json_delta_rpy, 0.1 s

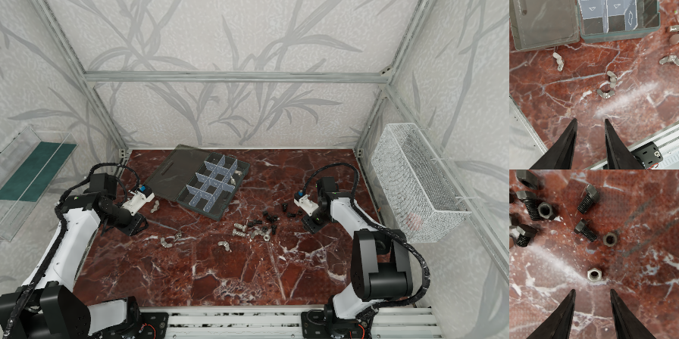R 313 -267 51, 22 16 -96, 60 -80 1, 45. L 266 307 151, 31 -19 -93, -50 -86 0, 34. Camera -118 -62 888, 64 0 -77, 0 -100 0

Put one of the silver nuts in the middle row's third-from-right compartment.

{"right": {"position": {"x": 1.1, "y": 0.4, "z": -3.3}, "rotation": {"roll": 0.1, "pitch": 0.0, "yaw": -0.7}}}
